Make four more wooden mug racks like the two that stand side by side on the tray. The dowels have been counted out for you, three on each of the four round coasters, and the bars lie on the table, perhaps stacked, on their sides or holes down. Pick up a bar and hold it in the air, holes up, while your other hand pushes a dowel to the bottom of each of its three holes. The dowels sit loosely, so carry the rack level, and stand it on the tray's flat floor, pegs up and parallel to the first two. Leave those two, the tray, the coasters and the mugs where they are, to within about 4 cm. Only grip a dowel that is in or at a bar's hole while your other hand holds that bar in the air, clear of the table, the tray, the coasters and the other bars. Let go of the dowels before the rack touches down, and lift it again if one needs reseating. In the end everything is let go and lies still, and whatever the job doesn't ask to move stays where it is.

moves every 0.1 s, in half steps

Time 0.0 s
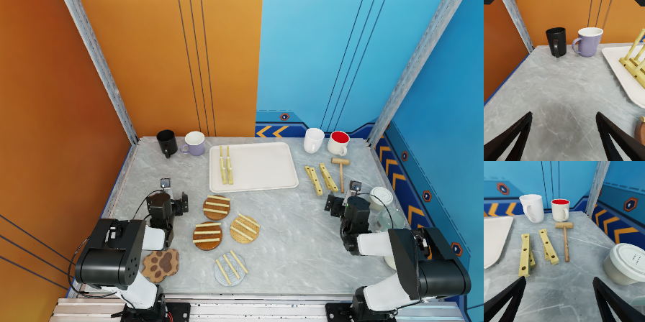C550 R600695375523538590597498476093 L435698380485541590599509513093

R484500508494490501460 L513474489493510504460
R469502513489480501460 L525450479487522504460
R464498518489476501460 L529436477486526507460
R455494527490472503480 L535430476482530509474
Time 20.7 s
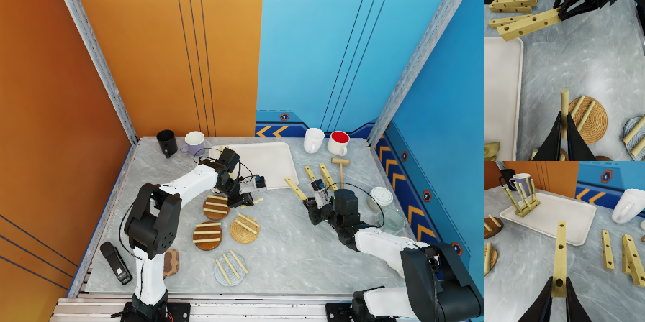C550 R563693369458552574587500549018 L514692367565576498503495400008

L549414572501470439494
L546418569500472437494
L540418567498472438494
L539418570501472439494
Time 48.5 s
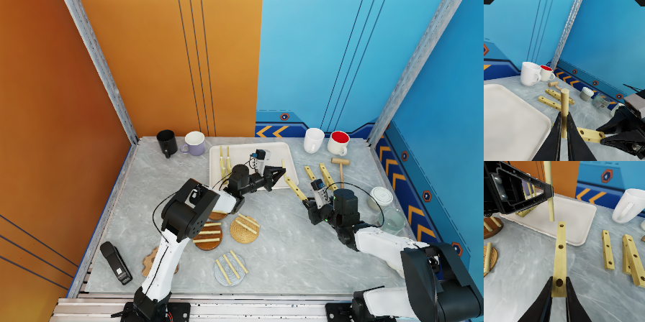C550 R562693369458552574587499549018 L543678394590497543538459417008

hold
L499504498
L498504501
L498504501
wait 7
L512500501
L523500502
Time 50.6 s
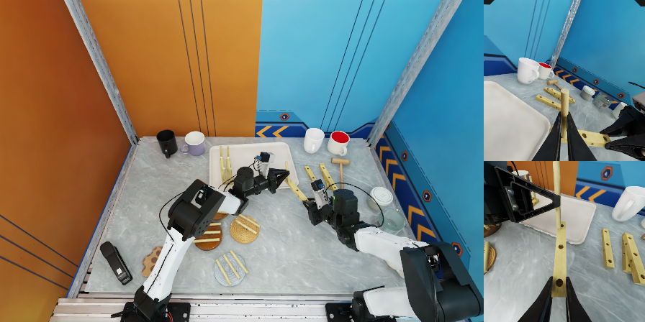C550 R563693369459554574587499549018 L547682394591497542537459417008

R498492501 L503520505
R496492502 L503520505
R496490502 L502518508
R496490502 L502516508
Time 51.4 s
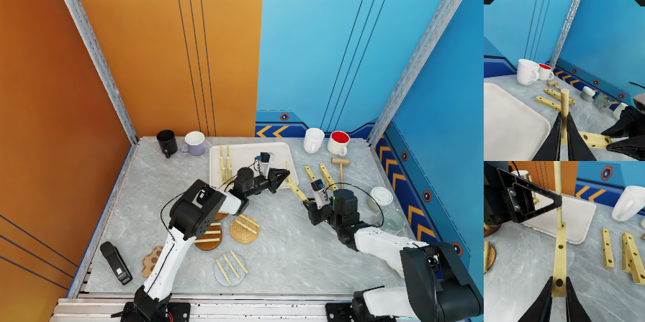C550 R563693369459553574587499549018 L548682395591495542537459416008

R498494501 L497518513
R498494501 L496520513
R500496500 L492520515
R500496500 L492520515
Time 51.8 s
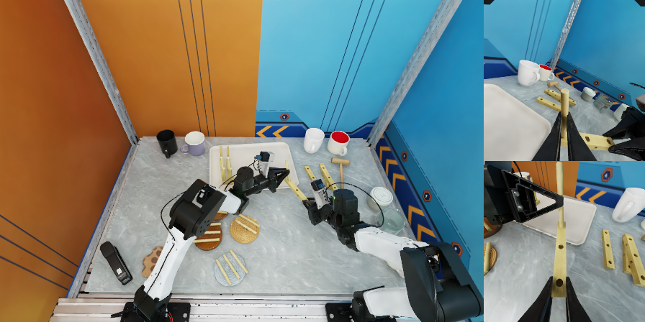C550 R563693369459553574587499549018 L547682396590495543537460416008

L495520512499500507494
L496520506502502508494
L504520498512502514494
L506518495521500519494
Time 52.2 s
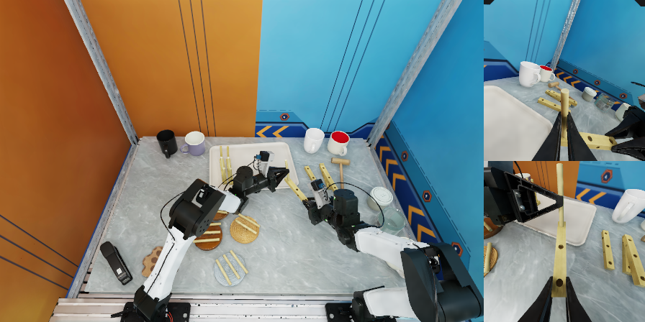C550 R562693369458552574587499549018 L547681396591495542537463415008

L509518491528500524494
L510516488530498525494
L505518493522498522494
L505516493522496522494
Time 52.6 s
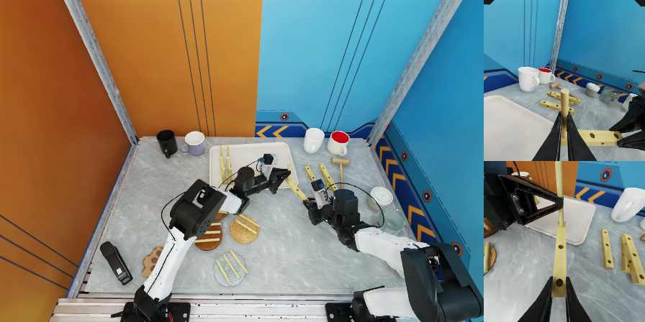C550 R563693369459553574587499548018 L549682394591495541539478410008

L504514491523496524494
L504510491526494525494
R496496502 L504506489525494523494
R496496502 L501504493516496519494
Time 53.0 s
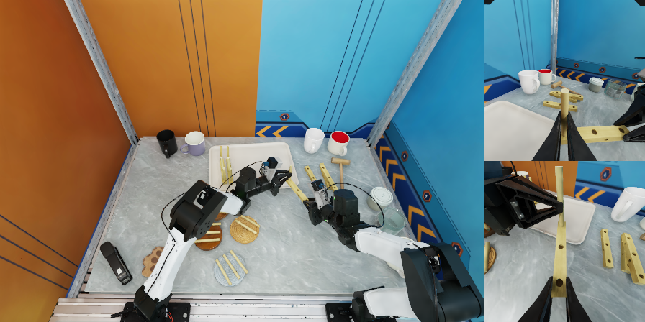C550 R563693369459553574588499548018 L550683393591498541541493409008

R496496502 L498502496509496513494
R496496502 L497500499504498509494
R496496502 L497500499502498508493
R496496502 L497500499501496506494
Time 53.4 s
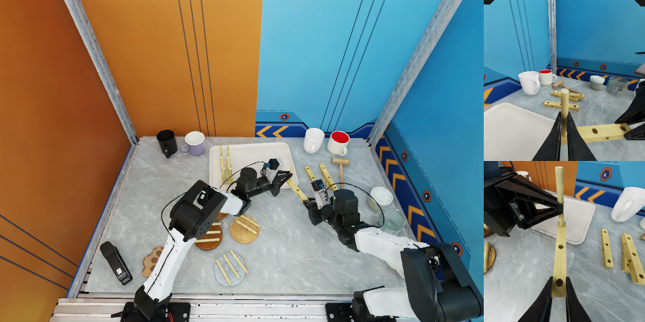C550 R563693369459553574588499548018 L550683393591499541541497409008

R496496502 L497500499499496507494
R498496501
hold
hold
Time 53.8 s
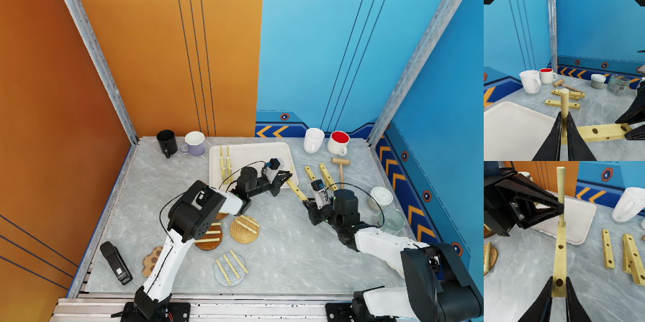C550 R563693369459553574587500549018 L550682392591501542542498409008

hold
hold
hold
L498502501499500498522
L498502501499500498522
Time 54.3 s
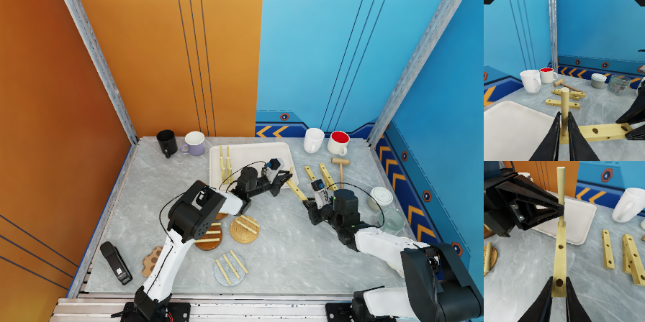C550 R562692369458551575587499549018 L550683392590502543543497410019

L500500500499502498517
R503514496 L502488499
R504526491492502497490 L504484498504504496500
R504526491492502497490 L504484498504502496500
R504526491492502497490 L491484491506504499500
R505526493492502497490 L476484483506506504500
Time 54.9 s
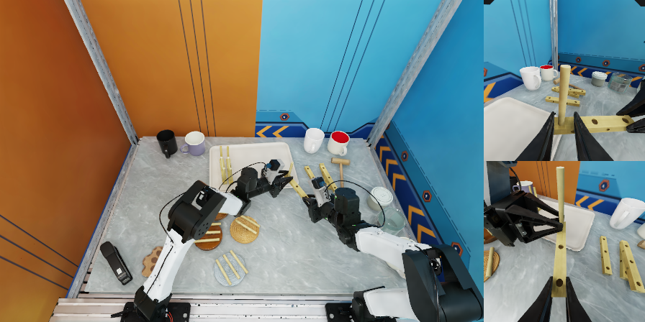C550 R562689370457549576587498550018 L549685392590504543543497410028

R505524493492502497490 L455486469506512513500
R505522493492502497490 L439478463506516521500
R505516493 L432472462509520531500
R504512494 L432478458511524539500
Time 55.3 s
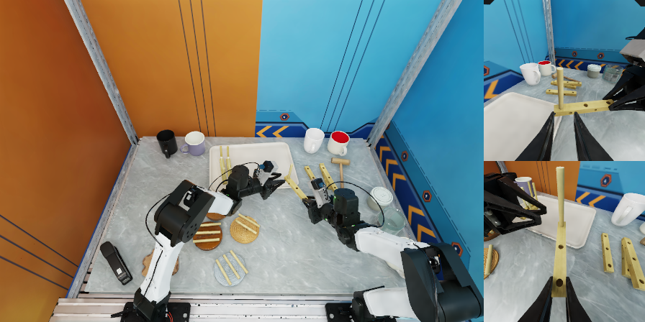C550 R562691370458551575587499550018 L542683388592511539539501408028

R503508496 L443502448507528546500
R501506497 L448528441504530552500
L456546439499530556500
L456554439497530557500
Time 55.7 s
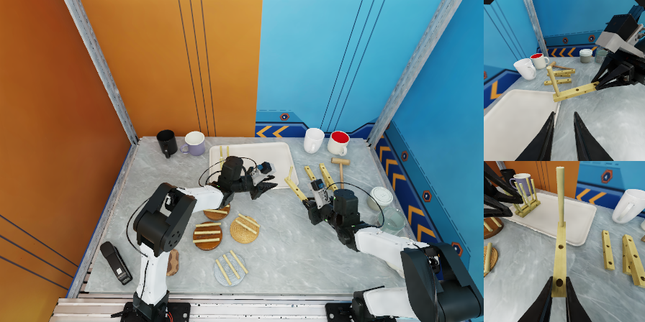C550 R562693369458552574587499549018 L533682381591532528525514404028

L460548442496530555500
L460534446500530554500
L457524445502530553500
L454522445502530553500
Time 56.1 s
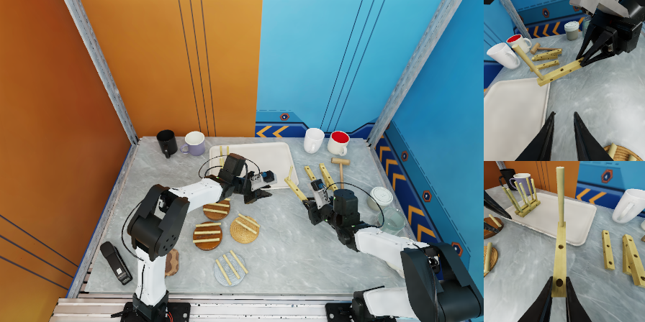C550 R562693369458552574587499549018 L529687374582554517508519402028

L453524443502528553500
L453526443503528555500
L453526441501528555500
L456522439501530555500
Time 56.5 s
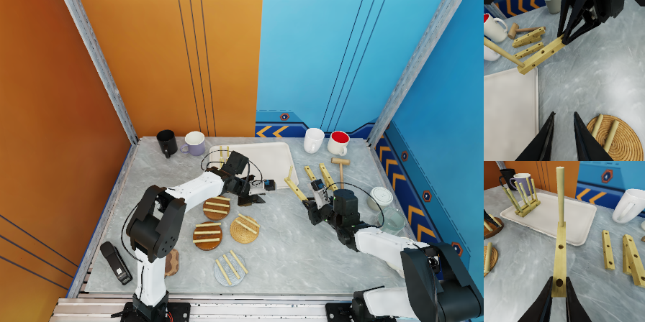C550 R562693369458552574587499549018 L523691369568573509491521403028

L454520440500530554500
L452524439501528555500
L447530439499528556500
L448530441497528557500
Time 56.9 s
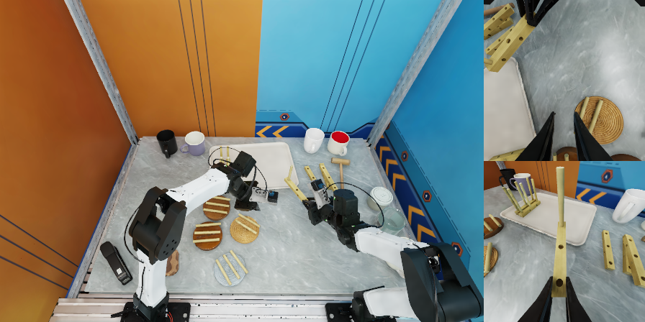C550 R562693369458552574587499549018 L519693362549587504473520406028

L448530445497526557500
L449534452497526557500
L456536462494518546500
L458540465493518544500
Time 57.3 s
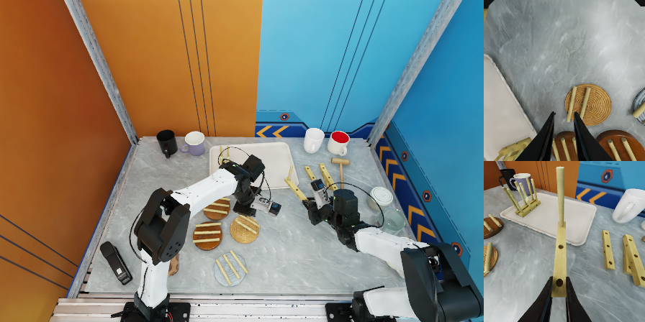C550 R562693369458552574587500549018 L515696357530595503459516410028

L460536469493516539500
L465530471495516538500
L471524474493512530500
L472520476494510528500
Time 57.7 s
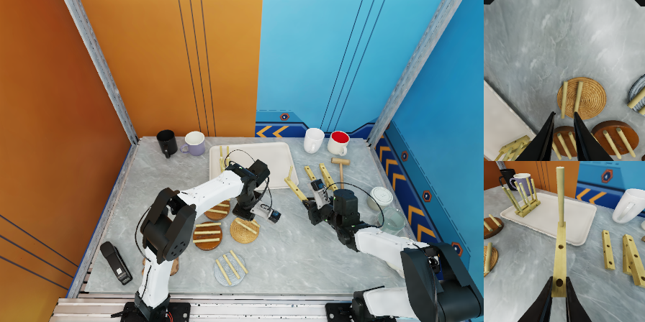C550 R562693369458552574587500549018 L512699355517599502452510413028

L473520478493510526500
L474522475494512528500
L476524474492512529500
L474522475492512529500
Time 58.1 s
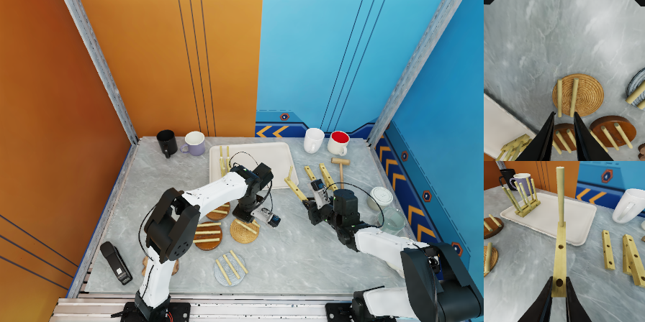C550 R562693369458552574587500549018 L510701354508600503447507415028

L476516479491508522500
L478512482491506518500
L480508483491504513500
L485508483492502511500
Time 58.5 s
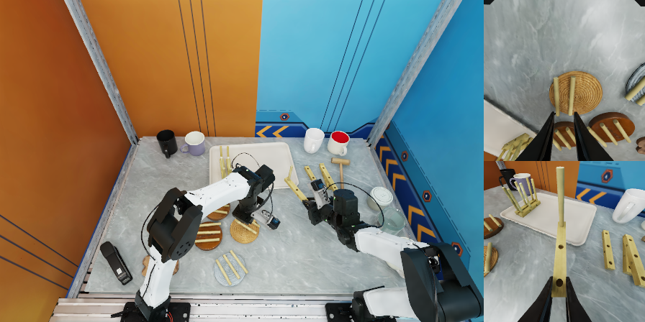C550 R562693369458552574587500549018 L509701354504600503446505416028

L487510482492502511500
L487510482489502510500
L489510483491502509500
L491506487494502505500
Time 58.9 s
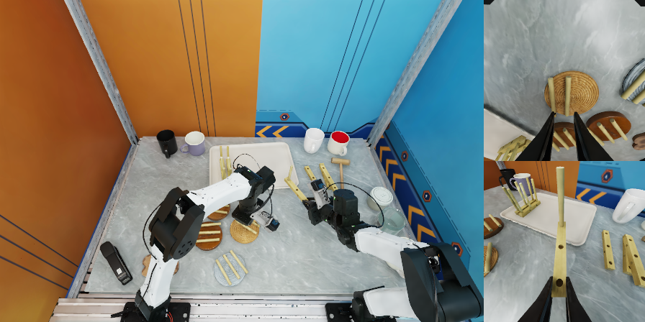C550 R562693369458552574587500549018 L508702353500600501445501416028

L494502492
L497500495
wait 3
L497516499499500503500
L497530499500500504500
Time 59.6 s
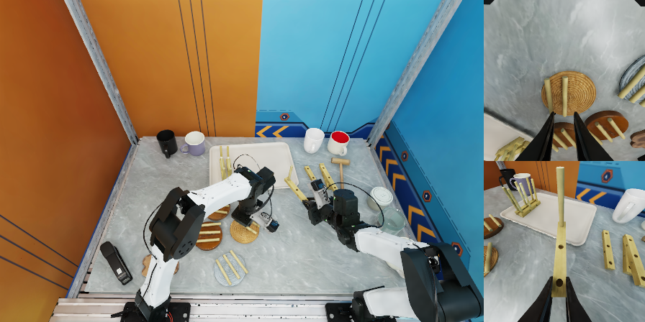C550 R562693369458552574587500549018 L507703351499600499444499417028

L496540500501500506500
L496540502501500506500
L498538505
L502532508
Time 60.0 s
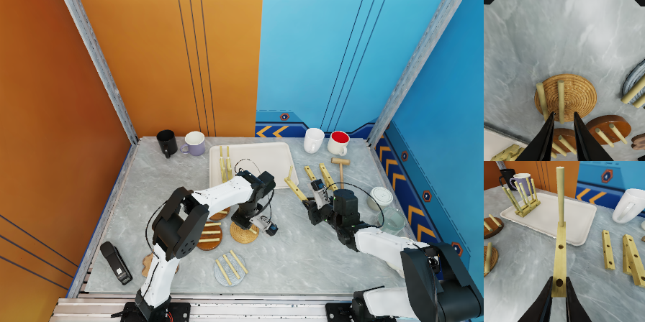C550 R562693369458552574587500549018 L507707351496600499444497417028

L502530508504498503500
L501532506
L501532506
L500532504
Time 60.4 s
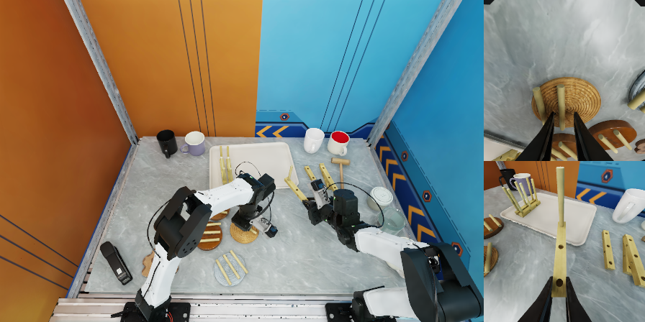C550 R562693369458552574587500549018 L506710351495600499444496417028

L501526506
L503520505
L503516505
L500514504
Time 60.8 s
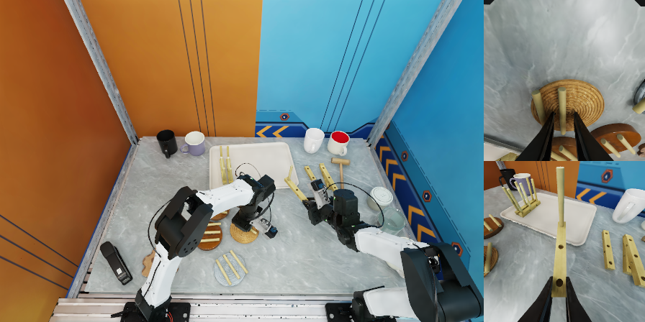C550 R562693369458552574587500549018 L507712351495600500444497417028

L499514503
L499514503
L499510503
L501508502
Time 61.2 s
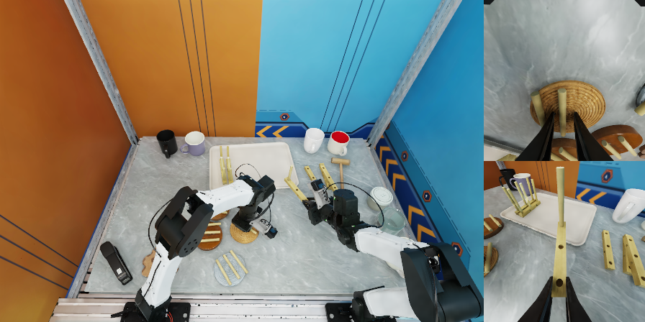C550 R562693369458552574587500549018 L507712351495600500444497417028

L499508503
L499508503
L501506502
L499482503501500502492
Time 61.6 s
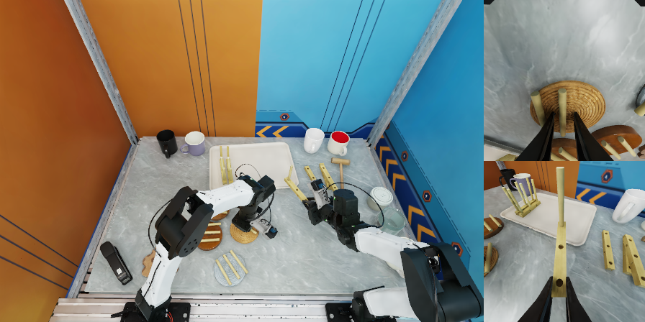C550 R562693369458552574587500549018 L507712351495600500444497417027

L499456503501500502492
L498432501501500502495
L499410498
L498422496
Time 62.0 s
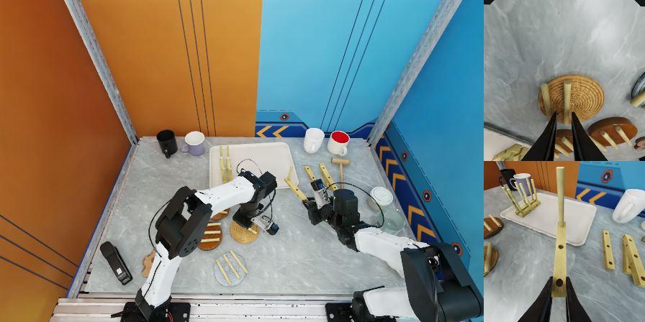C550 R562693369458552574587500549018 L507709353494600501445498417021

L496440491
L492454488
L496458491
L497458495
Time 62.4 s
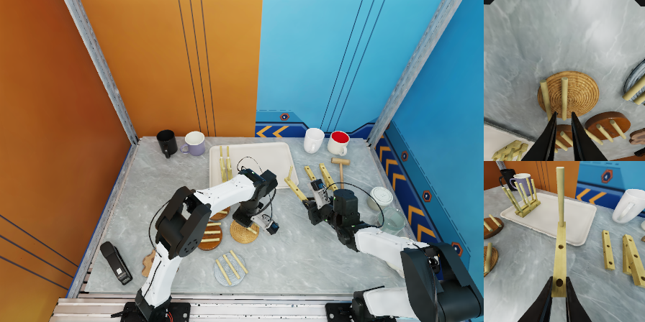C550 R562693369458552574587500549018 L507706352492600499445495417021

L500458496
L501462497
L504468498
L502482499
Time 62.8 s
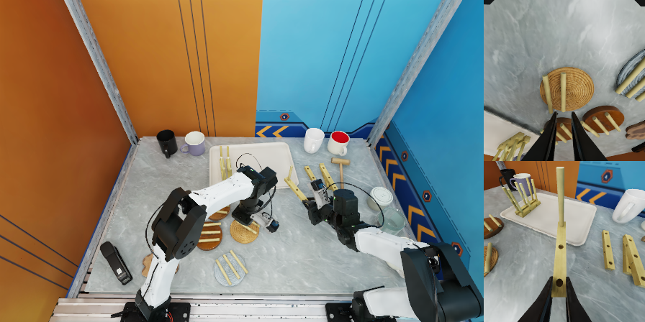C550 R562693369458552574587500549018 L507701352494600501445497417021

L502496499
L502504499
L502506499
L503506501
L503506501
L503506501
L503504501
L503504501
L503504501
L502504499
L500506500
L500506500
L500506500
L500506500
L500506500
L500506500
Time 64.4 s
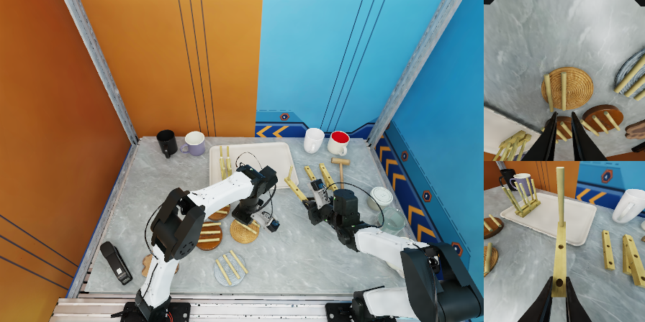C550 R562693369458552574587500549018 L507700352495600501445498417021

L498524501499500498500
L498538501498500496500
L496548500498498496500
L496540500
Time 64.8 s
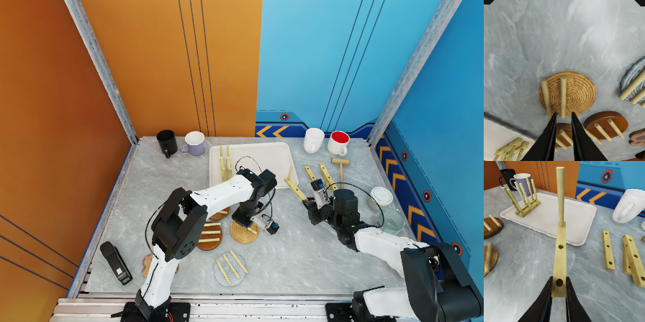C550 R562693369458552574587500549018 L507705351496600500444498417021

L499532503500500496500
L500526504
L497526504
L495526503
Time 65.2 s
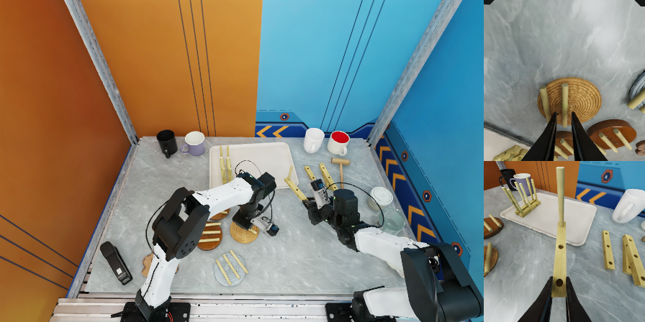C550 R562693369458552574587500549018 L508709351498600501444499417021

L492526502
L492526502
L492524502499498498500
L491518500
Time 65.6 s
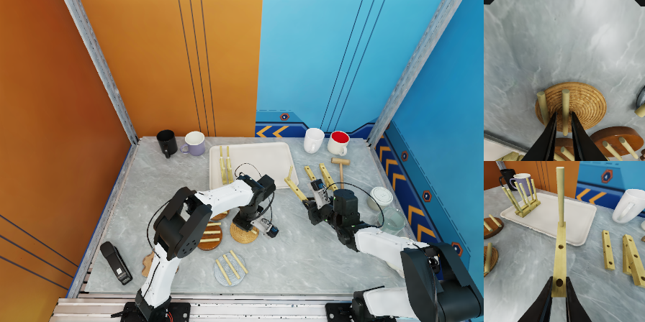C550 R562693369458552574587500549018 L508712351498600501444500417021

L489512501
L490506503
L490504503
L490504503
L490504503
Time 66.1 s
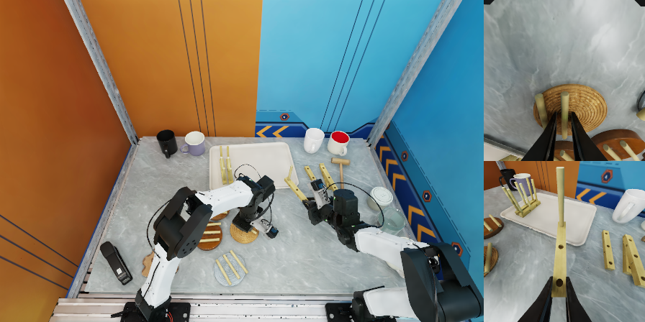C550 R562693369458552574587500549018 L508712351499600500444500417021

L490504503
L490504503
L490504503
L490504503
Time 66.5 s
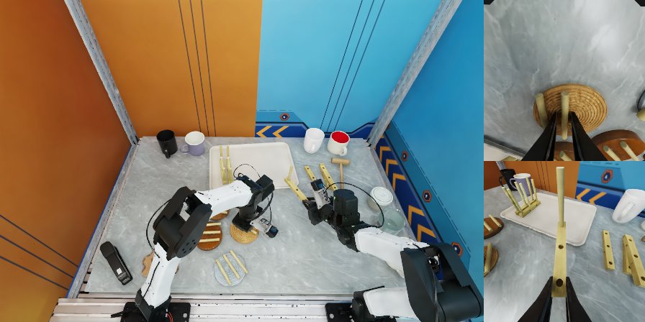C550 R562693369458552574587500549018 L508712351500600500445500417021

L490504503
L490504503502500504480
L490504503502500504480
L494504505504500503493
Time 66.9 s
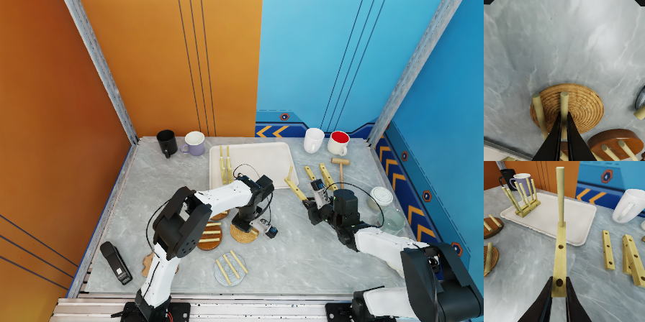C550 R562693369458552574587500549018 L508712351499600499445499417008

L494504505504500503494
L494504505504500503494
L494504505
L494504505
L494504505
L497478508499492489494
L502452513496484478494
L512436519492476466494
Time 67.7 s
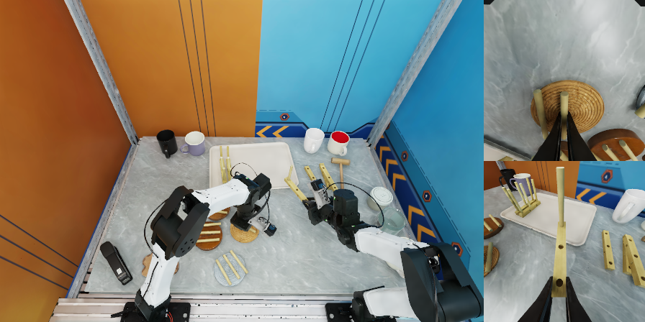C550 R562693369458552574587500549018 L506711352504600497448500415008

L525422519492472457494
L542420517491472451494
L552422519492472448494
L555426524489472447494
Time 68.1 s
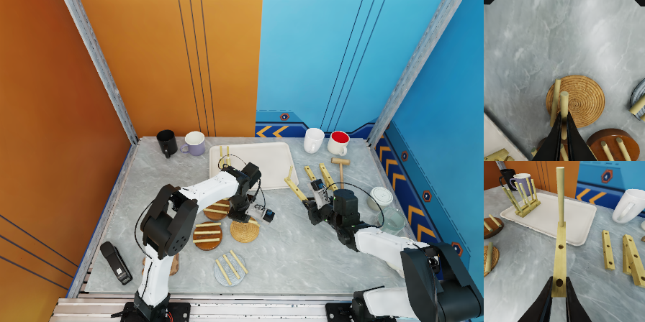C550 R562693369458552574587500549018 L508706355520598494459503409008

L556426528489470447494
L557424529490470445494
L561418532492470444494
L560414530494472443494
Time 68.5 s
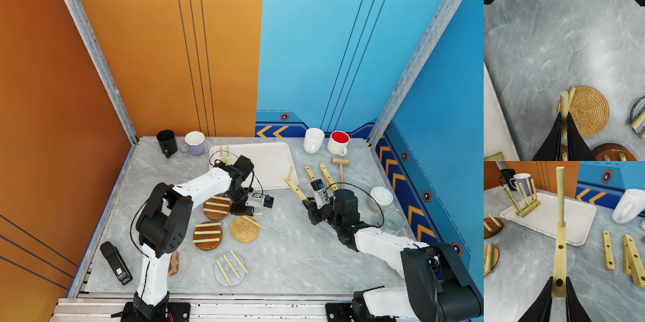C550 R562693369458552574587500549018 L514700360544590493477503403008

L559416529492472444494
L555420526490472445494
L555418529490472445494
L554416531492470444494
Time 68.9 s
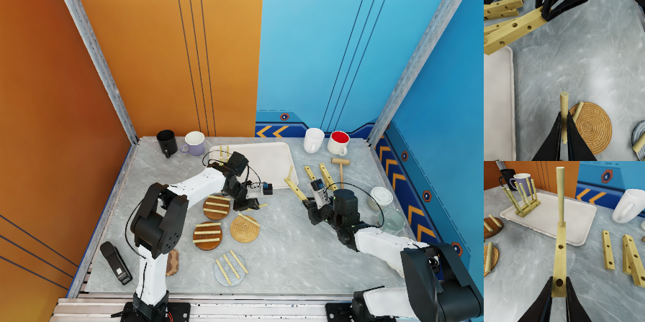C550 R562693369458552574587500549018 L519695364563578496493500400008

L555412533494470443494
L555408535494472443494
L555404539495472442494
L555400542495472442494
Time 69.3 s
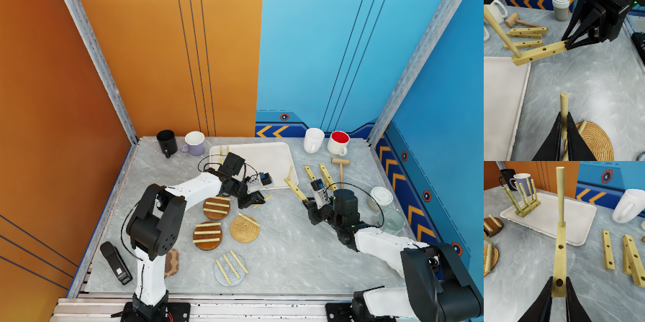C550 R562693369458552574587500549018 L524691368578563503509493401008

L552400541497472441494
L550394542497472441494
L550392542499472440494
L550390542501472439494
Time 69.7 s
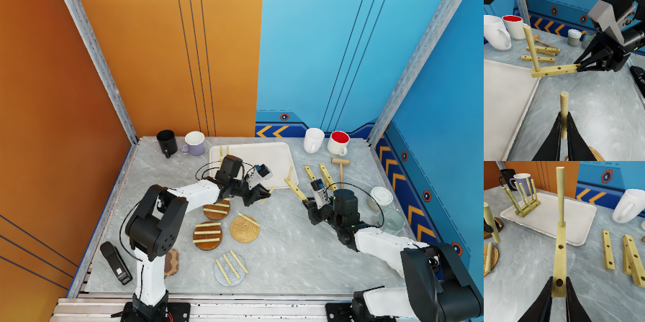C550 R562693369458552574587500549018 L529686373588546513523483404008

L552390541501472439494
L554402536501472439494
L557418534502472441494
L559446529498470443494
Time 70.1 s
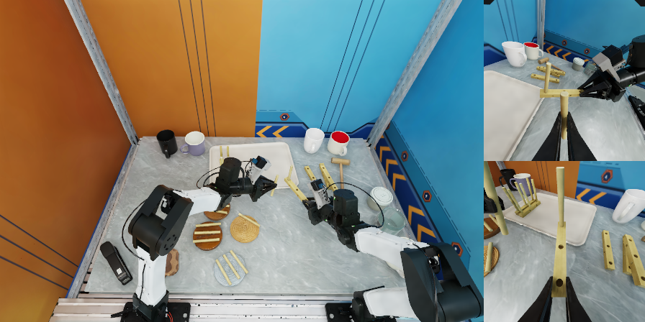C550 R562693369458552574587500549018 L535679377594525525531473409008

L555460529496468444494
L549460527498470447494
L545452527502472450494
L533444521507478461494
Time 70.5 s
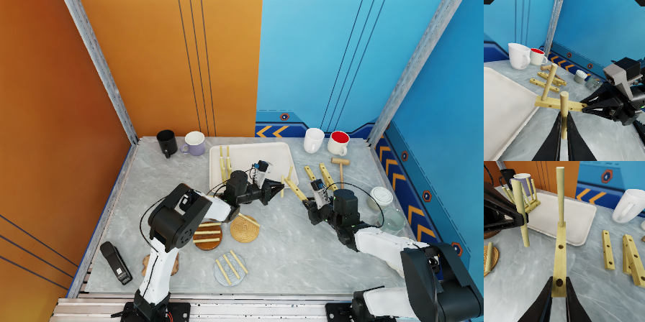C550 R562693369458552574587500549018 L541683380593511535537461415008

L530444519508482467494
L526444516509486473494
L528452515511490477494
L526454512510492479494
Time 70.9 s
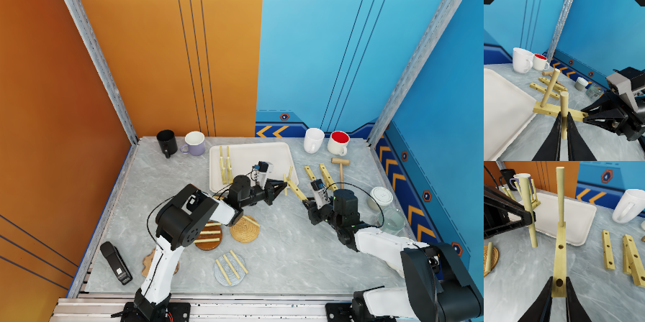C550 R562693369458552574587500549018 L544682381591504541539458418008

L528456511510494484494
L529456508511496486494
L531456509512498487494
L530462507510498488494
